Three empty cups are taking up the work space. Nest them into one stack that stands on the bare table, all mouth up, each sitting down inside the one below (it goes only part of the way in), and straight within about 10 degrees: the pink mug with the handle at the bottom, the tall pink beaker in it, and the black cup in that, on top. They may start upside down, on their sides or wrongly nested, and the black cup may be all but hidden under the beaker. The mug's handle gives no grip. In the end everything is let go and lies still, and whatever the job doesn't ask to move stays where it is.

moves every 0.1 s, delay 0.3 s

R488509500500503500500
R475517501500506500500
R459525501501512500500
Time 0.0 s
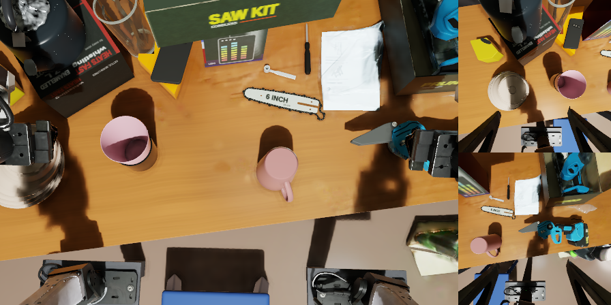C578 R589661291502587549600500497092 L417665296500590544600502497092

R452528500503519500500
R450532500503524500500
R453533501504528500500
R455533503505530500500
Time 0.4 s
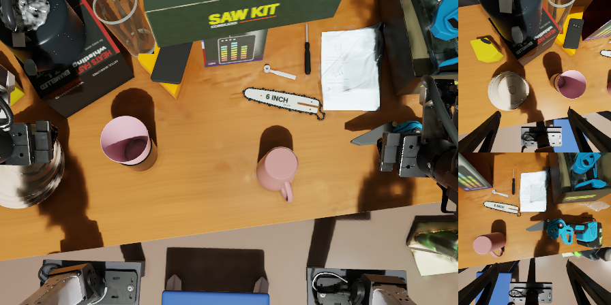C578 R577669291501589546600499499092 L417665296500590544600502497092

R454535506505531500500
R453536508505530500500
R451535508506530500500
R456530508508527501500
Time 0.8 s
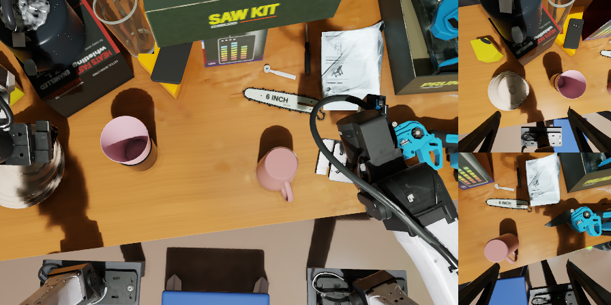C578 R559681290508589544599498486092 L417665296500590544600502497092

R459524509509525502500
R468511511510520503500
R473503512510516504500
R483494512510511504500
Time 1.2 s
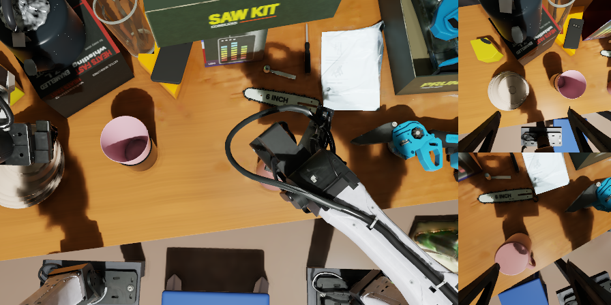C578 R542696290522590538594492466092 L417665296500590544600502497092

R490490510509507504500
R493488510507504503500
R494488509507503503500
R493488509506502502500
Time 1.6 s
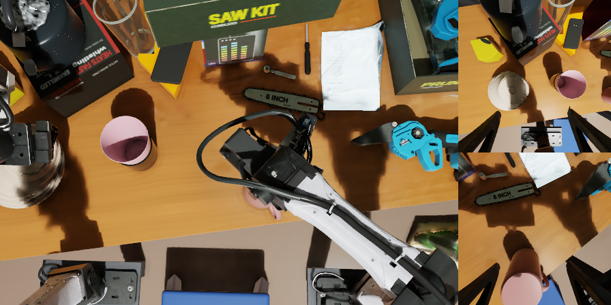C578 R534703290528589537587492452092 L417665296500590544600502497092

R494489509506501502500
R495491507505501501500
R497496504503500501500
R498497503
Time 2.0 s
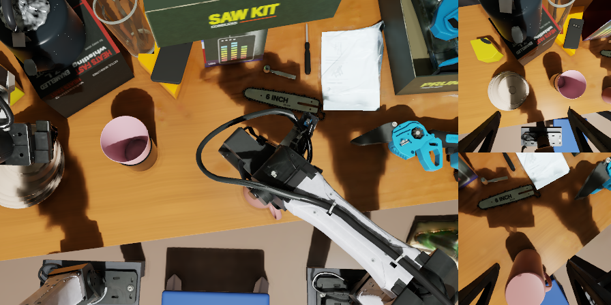C578 R533702291528588539586496449092 L417665296500590544600502497092

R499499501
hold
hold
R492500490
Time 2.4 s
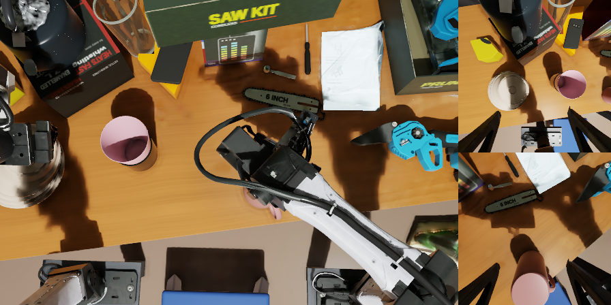C578 R532701293527587541585498448092 L417665296500590544600502497092

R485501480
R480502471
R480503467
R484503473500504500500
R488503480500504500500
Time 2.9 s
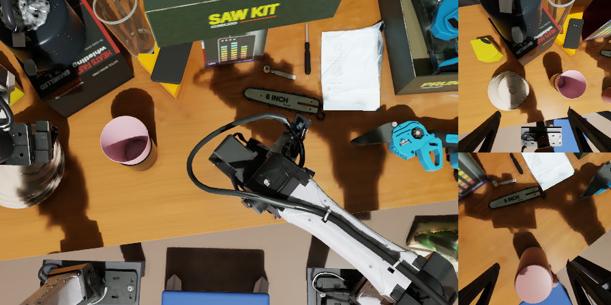C578 R528700289525587543587499450092 L417665296500590544600502497092

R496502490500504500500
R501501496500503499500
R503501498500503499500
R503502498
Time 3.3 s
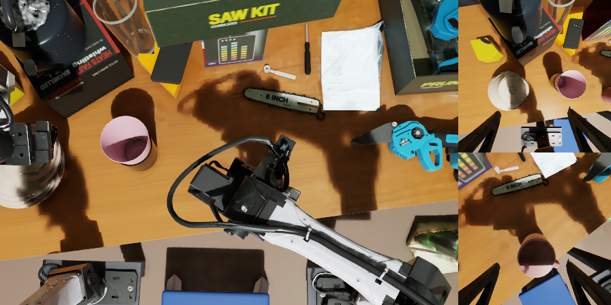C578 R522701281525587543587500451092 L417665296500590544600502497092

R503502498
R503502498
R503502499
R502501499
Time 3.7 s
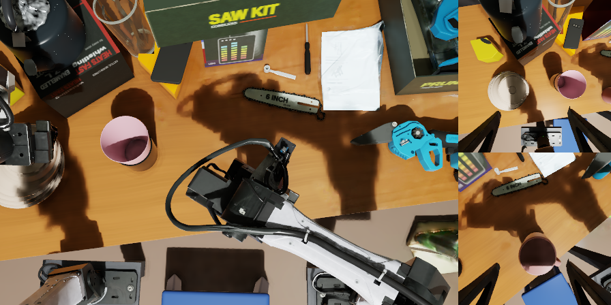C578 R521701280525587543586501448092 L417665296500590544600502497092

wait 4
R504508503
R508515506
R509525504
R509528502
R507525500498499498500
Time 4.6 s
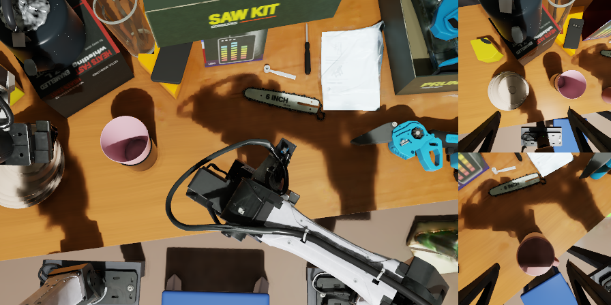C578 R522702280526587543585500448092 L417665296500590544600502497092

R507518500498499498500
R507517500498499497500
R506518500498499498500
R506519500498499498500
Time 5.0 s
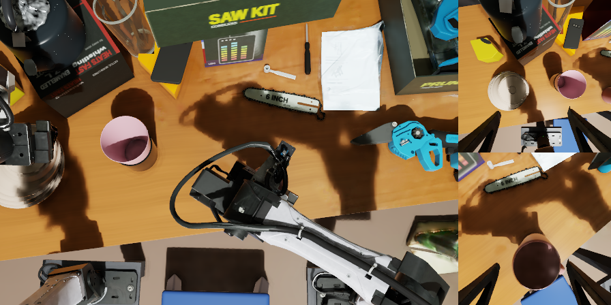C578 R522708281526586543585501448092 L417665296500590544600502497092

R507517500498499498500
R507516500498499497500
R506516500498499498500
R506517500
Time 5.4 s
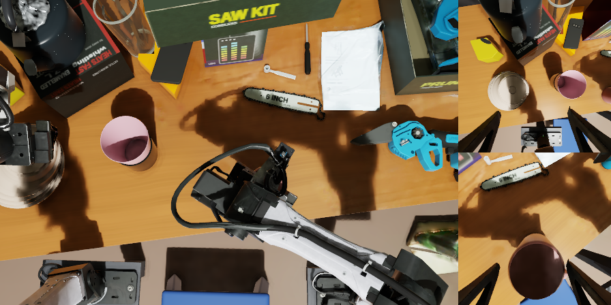C578 R522712281526586543585501448092 L417665296500590544600502497092

R507514500498499498500
R507511499498499497500
R506509500498500498500
R506508500
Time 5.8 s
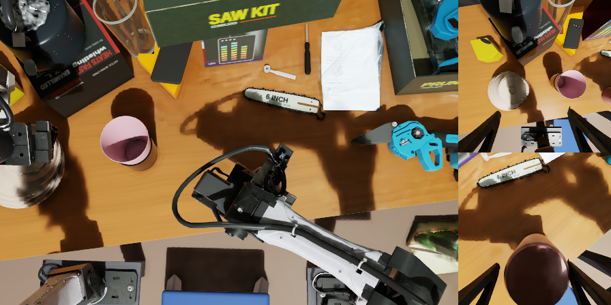C578 R523715281525586543585501448092 L417665296500590544600502497092

R506508500
R506507500
R504505499
R502504499
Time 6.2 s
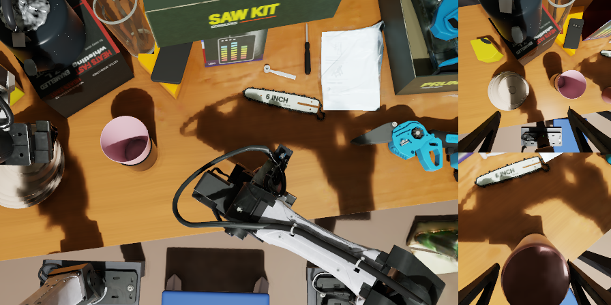C578 R523716281526586543585500448092 L417665296500590544600502497092

R501502499
hold
hold
hold
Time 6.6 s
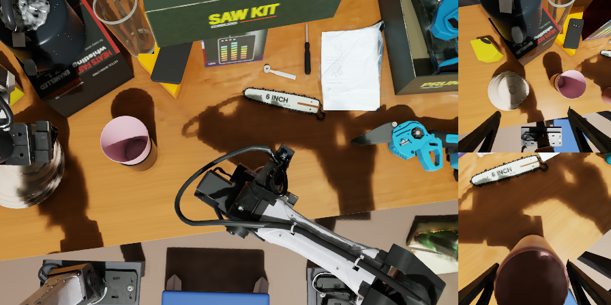C578 R524717281527586542585499448092 L417665296500590544600502497092

R500501500500500500460 L507499499500499495460
R500501500500500500460 L514499499500498491460
R500501499500500500460 L524497498500497484472
R500501499500500500460 L533496498501496478490
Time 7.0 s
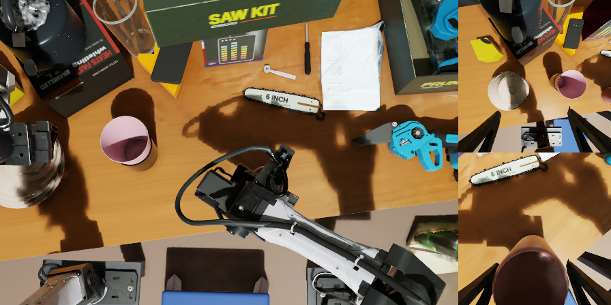C578 R524717281527586542586498448086 L417665296500590544600501497081

R500485500500500500460 L539494498501495474495
R500469500 L542494496501495472500
R495453502499499507490 L543493495501495472500
R487442508501499516490 L544491494502494471500
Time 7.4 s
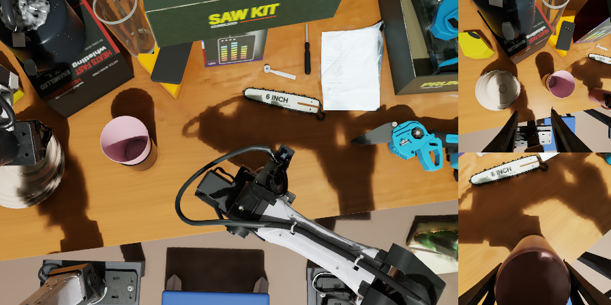C578 R524717281527586542586498448080 L423665296510589544599489501043

R485444510499499526490 L544489494503494471500
R484450509498499532490 L544489492502494471500
R484457507495498534490 L543489492500494471500
R480460505494496536490 L542490491499495470500
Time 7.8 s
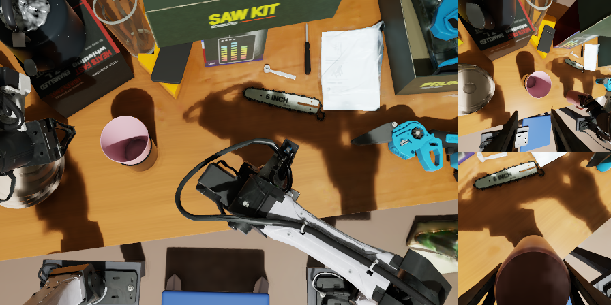C578 R525708281524589539585499448080 L434665295529584545593464506043

R479460503494495537490 L542491491499495470500
R478458501494494538490 L542491490498495470500
R478459499494494538490 L542490488497495470500
R479460498493493537490 L540490488496495470500
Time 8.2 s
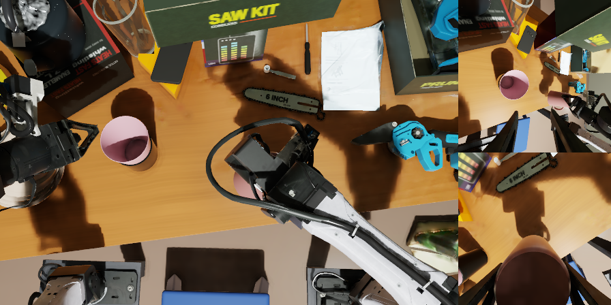C578 R523699285496594534580524444080 L445663295547573550580441510043

R479462495493493537490 L539492488495495470500
R480462494493493537490 L537493487493495471500
R480461492493492538490 L536495487492495471500
R480458492492493538490 L535495488492495471500
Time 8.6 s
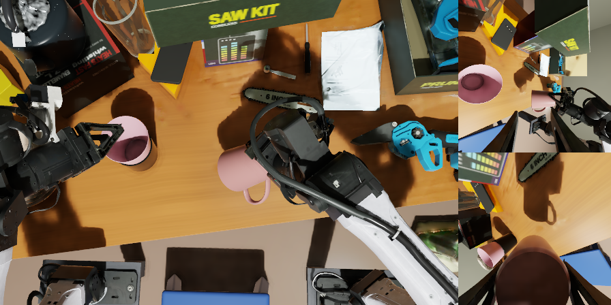C578 R520690290463588531566548443080 L457661294562556555561422510043

R480457491491493539490 L533497489491494472500
R481456490491493539490 L531498491491493473500
R484458488491493536490 L525500494491492476500
R486460486490493532490 L520501497491492479500
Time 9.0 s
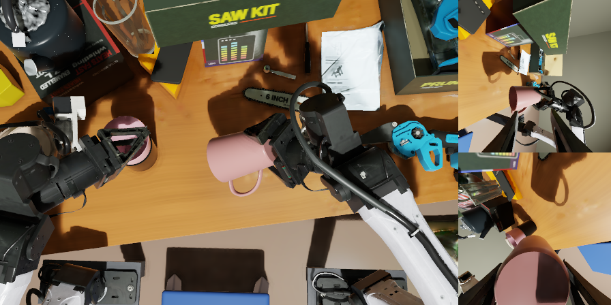C578 R516682293434570527547566442080 L470658292575535556536407510043

R489466485491493526490 L512501499492492484500
R492470484492494520490 L508501500493493488500
R495476484494495514490 L502499501496494492500
R497478486496496509490 L499498500498496495500
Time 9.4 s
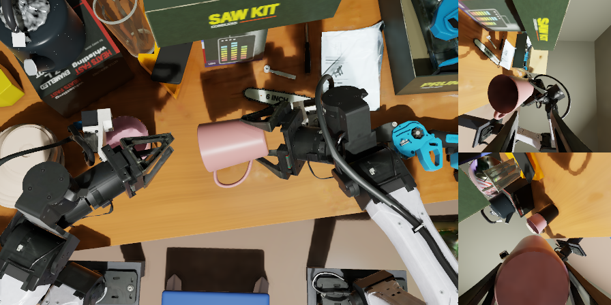C578 R512675296414546523524576440080 L480657289580519557513402515043

R499481488498496506490 L498498500499497497500
R499482489500497505490 L499497498
R499482490501497505490 L499497498
R499482490501497505490 L499497498
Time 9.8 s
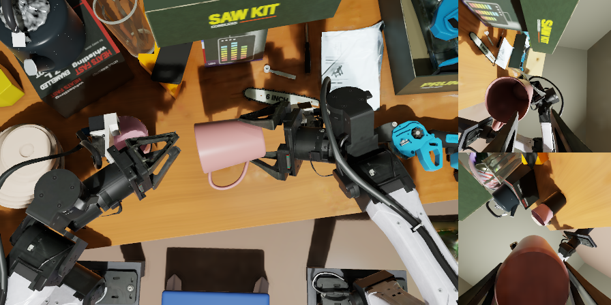C578 R510673295409538519517574435080 L482658290578517560506402520043

R499485492501497504490 L499497498
R499491495501498502490
R499495499
R500496500
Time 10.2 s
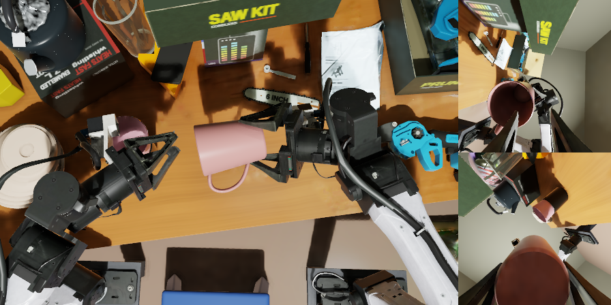C578 R510670293408535518516574435080 L482657290578516561504402520043

R500496501
R500496501
R500496501
R500496501
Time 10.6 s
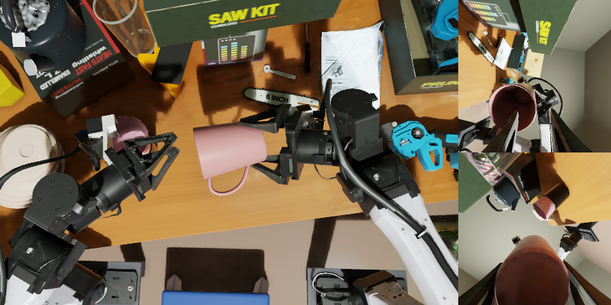C578 R510669292407534516516574435080 L481657289578515561504402520043

R500496501
R500497501
R500498501
hold
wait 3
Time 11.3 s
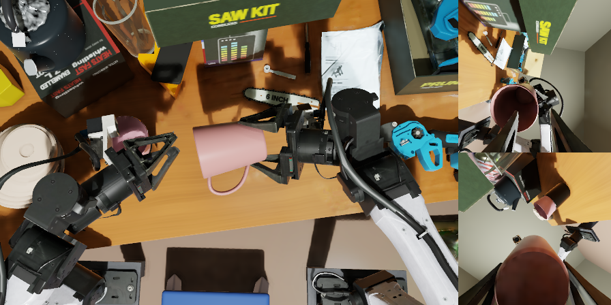C578 R510668292407534517516575436080 L481657289578515561504402520043

L508500502
L515500504
L522501508499499501500
L521501511499497501500
L518496512500496500500
L510491511501495499500
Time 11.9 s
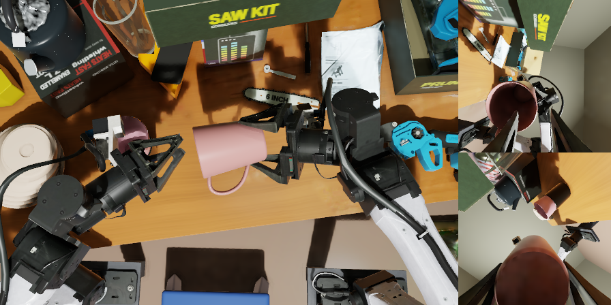C578 R510668292407534517516575436080 L485657288579514559504402518043

L508485509502496498500
L508486508502497498500
L509488508501498499500
L509489507
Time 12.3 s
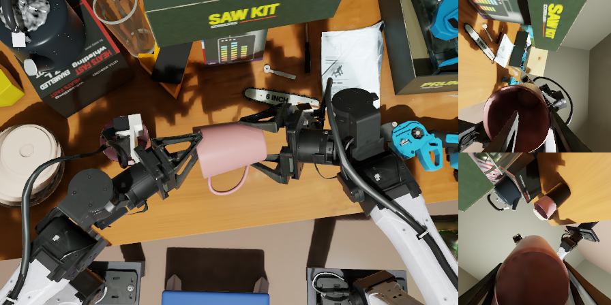C578 R510668292407534517516575436080 L491660290578518559506402521043

L508488507502498498500
L508488507502498498500
L508489507
L507489506
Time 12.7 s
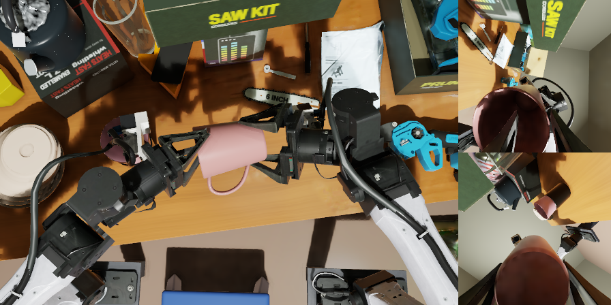C578 R510668292407534517516575436080 L494660291578518560506402521043

L504488505501499498460
L502487505502499498460
L501492504500499499482
R499498502 L500499504498498500491
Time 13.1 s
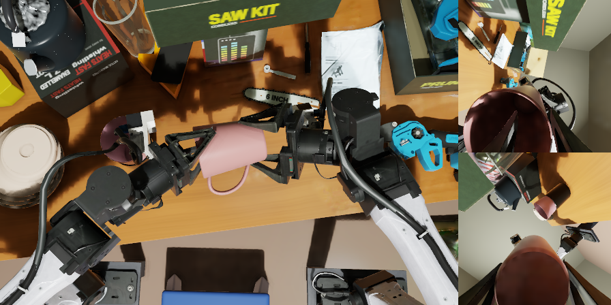C578 R510668292408534517516575436080 L496660292578517560506402520031

R499498501 L500499504498498500491
R499498501 L500499504498498500491
L500500504
L500500503
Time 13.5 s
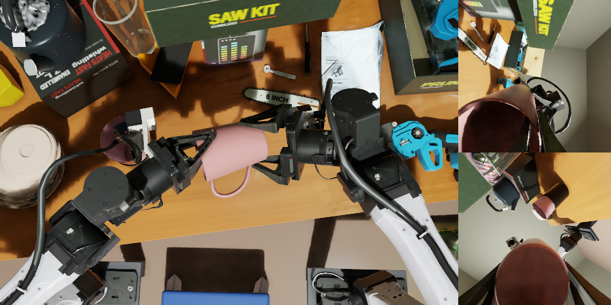C578 R510669292408534516516574435080 L497657292578515561505402517010

L499501503
L499501502
L499501502
L499501502
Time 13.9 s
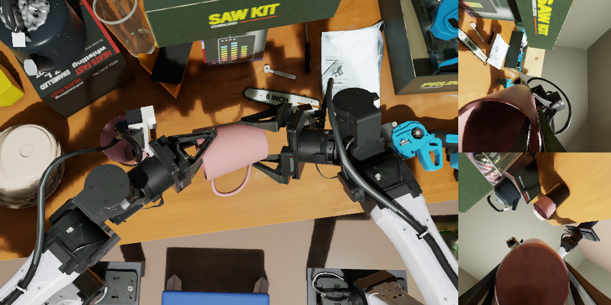C578 R510668292408534517516574435080 L497657293578516561506402517010

L499501502
L499501502
L499501502
L499501501
L499501501
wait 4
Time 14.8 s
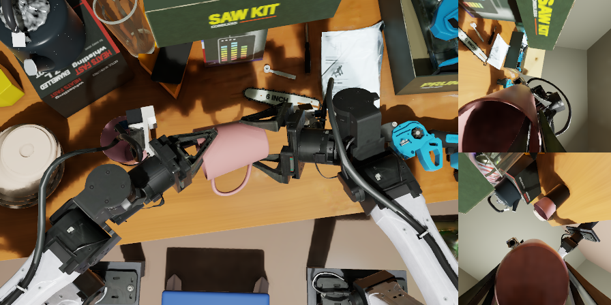C578 R510668293408534517515574435080 L497657293578516561505402518010

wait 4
R500500500501499500514
R500500500501500500513
R500500499500499500511
R501505497494501500500 L503495495506505502491
R501505498492501500500 L504494493508507503491
